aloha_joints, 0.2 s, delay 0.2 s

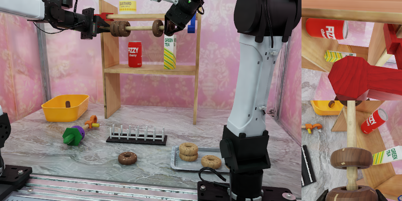R joints 24 83 103 -58 -14 -51, 336 -115 381, 59 52 -61, 80 -32 51, 55. L joints -14 82 75 -3 25 -89, 427 124 378, 76 -63 -16, 16 -6 99, 13. Camera -508 -185 358, 96 15 -25, 16 -99 0
[-0.241, 1.431, 1.308, -0.048, 0.436, -1.554, 0.14, 0.414, 1.449, 1.794, -1.020, -0.244, -0.888, 0.58]

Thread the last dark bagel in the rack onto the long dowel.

[-0.239, 1.433, 1.310, -0.050, 0.442, -1.548, 0.00, 0.473, 1.513, 1.844, -0.990, -0.219, -0.849, 0.45]
